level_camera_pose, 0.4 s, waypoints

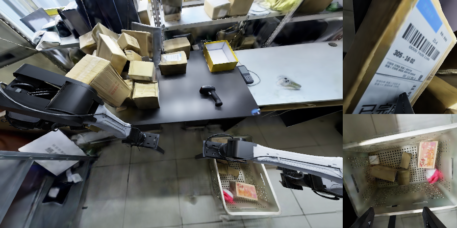R 636 767 -75, 17 99 3, -15 5 -99, 64. L -505 461 232, -8 85 52, -19 -53 83, 0. Camera 551, -6 89 45, 100 7 0
R659692231517599503485505401064 L374615308492585552481447583000

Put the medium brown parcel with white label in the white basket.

R659692232517599503485505401065 L378621297497591542478458588000
